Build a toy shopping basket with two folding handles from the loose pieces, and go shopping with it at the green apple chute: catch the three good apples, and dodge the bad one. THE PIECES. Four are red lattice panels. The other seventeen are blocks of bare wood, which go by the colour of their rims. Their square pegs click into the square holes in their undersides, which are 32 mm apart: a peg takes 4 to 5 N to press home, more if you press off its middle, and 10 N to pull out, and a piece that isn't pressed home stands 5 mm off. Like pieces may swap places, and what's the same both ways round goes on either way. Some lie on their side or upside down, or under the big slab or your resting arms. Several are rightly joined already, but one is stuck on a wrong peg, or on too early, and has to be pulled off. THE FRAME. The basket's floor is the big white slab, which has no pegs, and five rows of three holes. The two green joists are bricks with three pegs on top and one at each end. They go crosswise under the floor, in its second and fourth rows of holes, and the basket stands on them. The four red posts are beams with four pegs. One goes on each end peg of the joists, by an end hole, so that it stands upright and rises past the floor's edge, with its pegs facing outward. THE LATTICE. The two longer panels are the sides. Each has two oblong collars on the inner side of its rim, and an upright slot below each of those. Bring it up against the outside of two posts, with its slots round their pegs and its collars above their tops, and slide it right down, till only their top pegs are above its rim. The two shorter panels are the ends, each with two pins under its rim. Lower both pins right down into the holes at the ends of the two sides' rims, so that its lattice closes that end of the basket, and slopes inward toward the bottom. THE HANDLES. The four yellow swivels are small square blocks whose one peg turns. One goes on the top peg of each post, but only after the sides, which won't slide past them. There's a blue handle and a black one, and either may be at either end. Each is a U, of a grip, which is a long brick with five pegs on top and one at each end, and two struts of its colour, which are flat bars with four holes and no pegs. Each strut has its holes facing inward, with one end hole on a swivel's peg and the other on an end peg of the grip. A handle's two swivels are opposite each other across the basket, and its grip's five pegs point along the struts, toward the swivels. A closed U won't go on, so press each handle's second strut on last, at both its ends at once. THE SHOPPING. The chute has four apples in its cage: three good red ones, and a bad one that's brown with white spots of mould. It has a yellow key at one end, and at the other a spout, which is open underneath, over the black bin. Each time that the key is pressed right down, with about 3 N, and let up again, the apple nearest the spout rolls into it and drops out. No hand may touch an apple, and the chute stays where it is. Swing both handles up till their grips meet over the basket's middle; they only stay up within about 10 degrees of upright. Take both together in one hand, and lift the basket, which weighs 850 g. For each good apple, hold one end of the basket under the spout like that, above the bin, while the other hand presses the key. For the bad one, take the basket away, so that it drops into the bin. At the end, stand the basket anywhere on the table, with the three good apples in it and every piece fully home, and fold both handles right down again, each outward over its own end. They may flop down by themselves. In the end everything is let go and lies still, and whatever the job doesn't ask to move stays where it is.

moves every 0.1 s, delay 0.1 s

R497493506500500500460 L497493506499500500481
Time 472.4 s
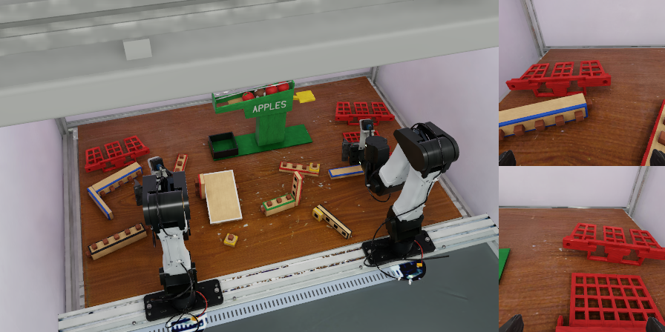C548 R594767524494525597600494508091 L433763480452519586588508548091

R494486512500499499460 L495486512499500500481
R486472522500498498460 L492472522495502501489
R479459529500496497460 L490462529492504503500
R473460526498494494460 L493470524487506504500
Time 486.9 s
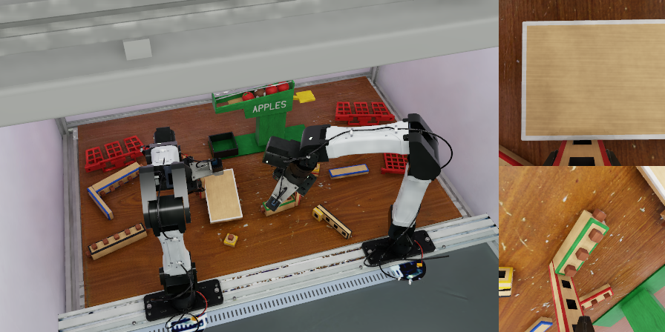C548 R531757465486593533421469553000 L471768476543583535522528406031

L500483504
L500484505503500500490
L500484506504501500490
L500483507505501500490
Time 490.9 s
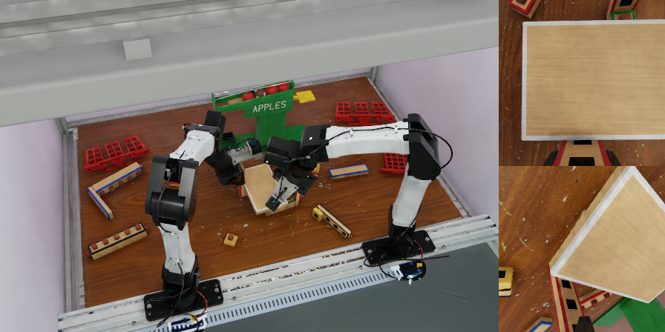C548 R531757465486593533421469553000 L500761476547586519536501407031

L505515509499494503490
L504514509500495504490
L505516509499496504490
L505516508499497504490
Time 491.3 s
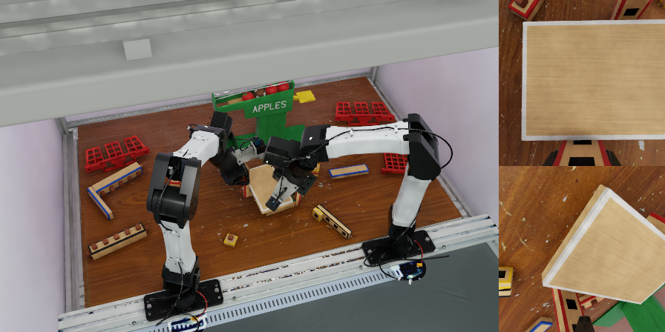C548 R531757465486593533421469553000 L504763476547586519539499408031

L504515509500497504490
L504512510501497504490
L505511511501497504490
L502510511501497504490
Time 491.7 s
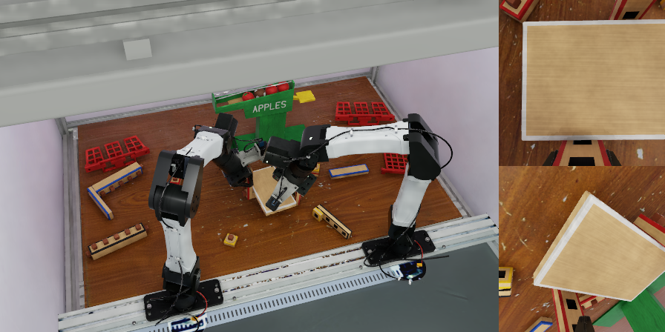C548 R531757465486593533421469553000 L506765477547587518539498408031

L500509510502497504490
L498508509502497504490
L497508509502498504490
L497508508502498503490
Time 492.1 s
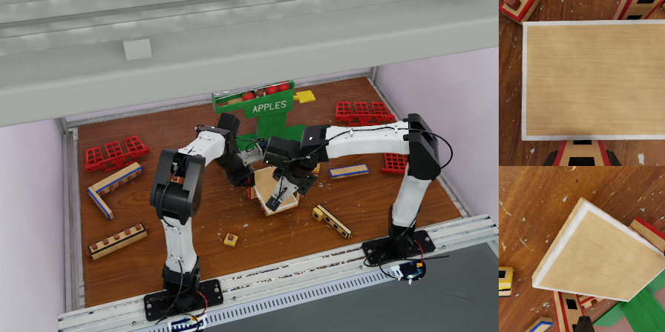C548 R531757465486593533421469553000 L507765477546587518540498408031

L497508508502498503490
L497508507502498503490
L497508507501498504490
L497508507501498504490
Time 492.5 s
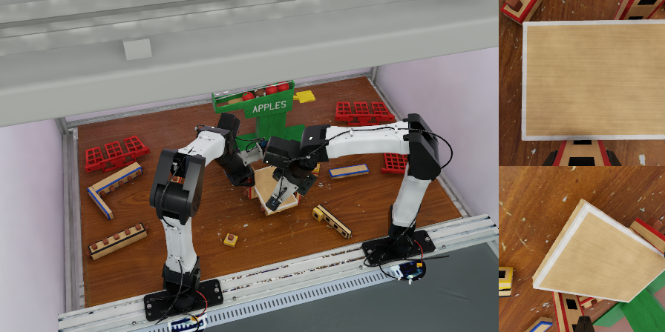C548 R531757465486593533421469553000 L507765478546587518540498408031

L497508506501498504490
L497508506501498504490
L497508506501498504490
L497508506501498504490
L497508506501498504490
L498508506501498503490
L498506505
L499503503
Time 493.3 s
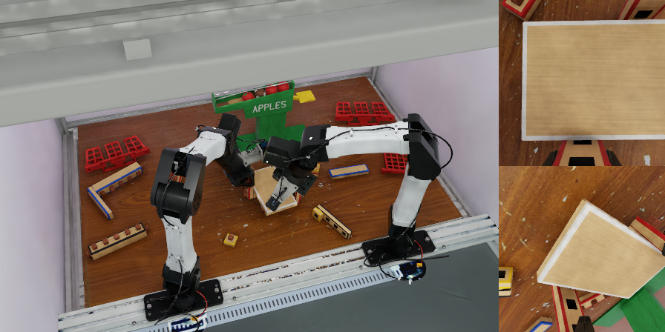C548 R531757465486593533421469553000 L506767479544588519541499409031

L500502502
hold
hold
hold
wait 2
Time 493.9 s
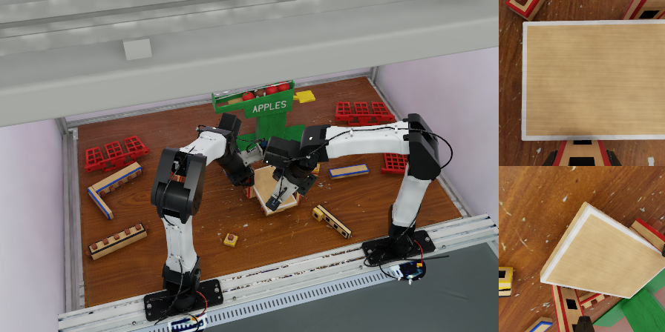C548 R531757465486593533421469553000 L506767479543588520541500409031

hold
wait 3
L502502500500500499490
L504503501
L504503500
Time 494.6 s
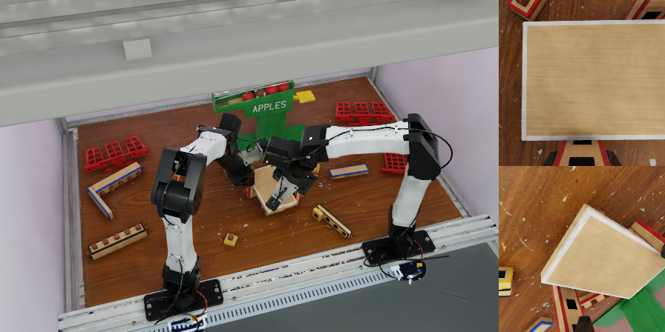C548 R531757465486593533421469553000 L507767480544588521542501409031

L505504500499501498490
L506504501499500497490
L506505501
L507505500
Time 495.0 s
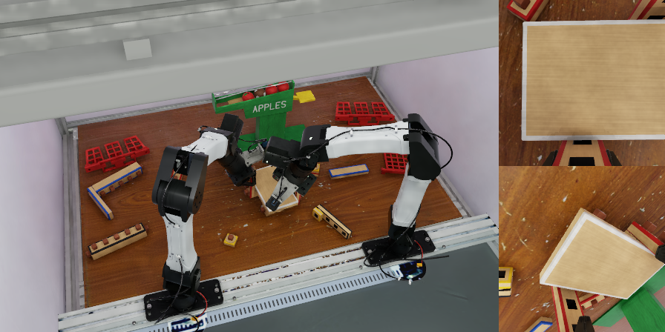C548 R531757465486593533421469553000 L508768481544587521542501409031

L506503499
L504502498
L502502497
L502502496
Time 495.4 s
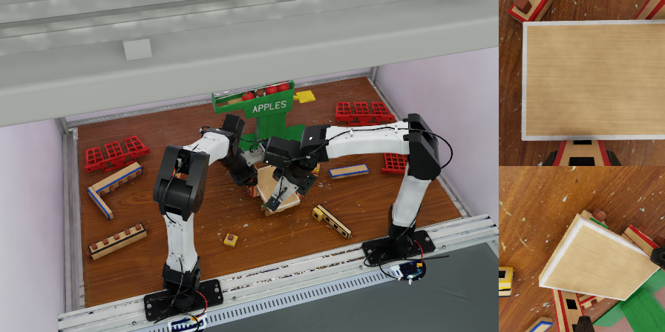C548 R531757465486593533421469553000 L509769481544587521542501409031

L502502496
L502502496
L502502496
L502502496
L502502496
L502501497
L501500498
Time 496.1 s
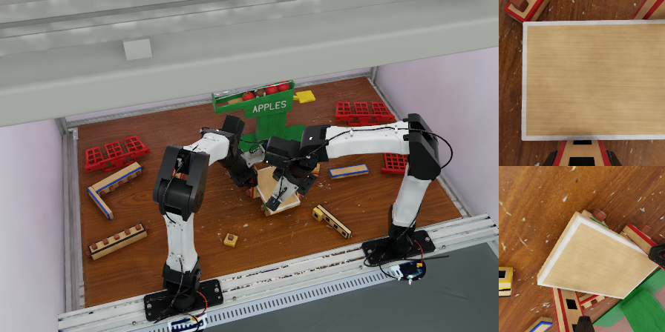C548 R531757465486593533421469553000 L509769481545587521542500409031

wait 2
L501501500
L502502500
L501504500
L501505500
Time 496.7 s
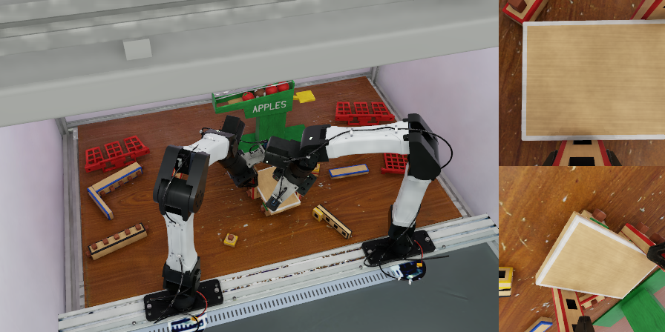C548 R531757465486593533421469553000 L509770481545587520542500409031

L501505500
L501505500
L500504500
L500503500
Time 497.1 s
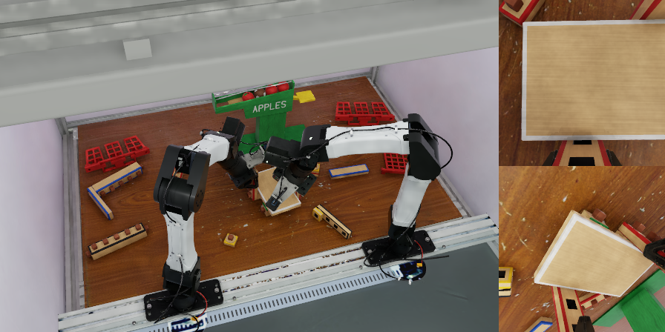C548 R531757465486593533421469553000 L509771480546586520542499409031

hold
hold
hold
R498508504
R495517509
